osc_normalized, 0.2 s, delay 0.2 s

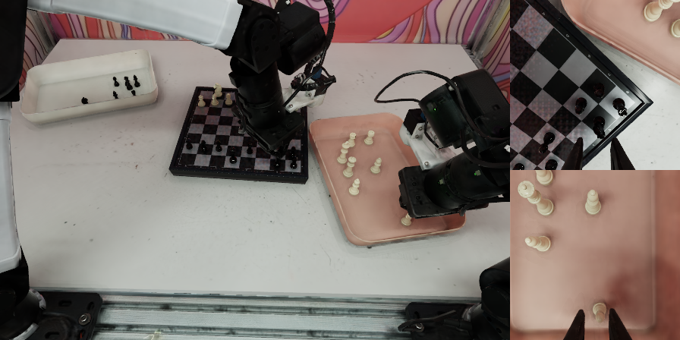R 178 -238 53, 41 8 -91, 18 -98 0, 19. L 273 -30 66, 17 -19 -97, -77 -64 -1, 21. Camera -141 -8 483, 66 2 -75, 3 -100 0

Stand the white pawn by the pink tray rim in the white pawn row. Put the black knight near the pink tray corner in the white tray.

[0.000, 0.000, 0.003, 0.000, 0.000, 0.000, 0.60, 0.006, -0.002, 0.001, -0.003, -0.004, 0.003, 0.53]
